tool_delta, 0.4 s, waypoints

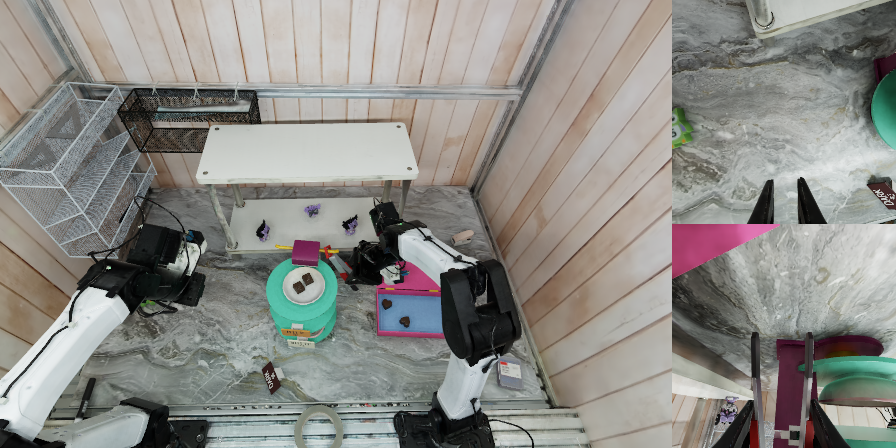R 46 783 468, -56 82 8, -6 5 -100, 39. L -303 696 379, 10 90 43, 97 0 -23, 15. Camera 882, 1 78 63, 100 -1 0

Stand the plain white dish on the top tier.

R499500500502500500517 L500500499500500500499
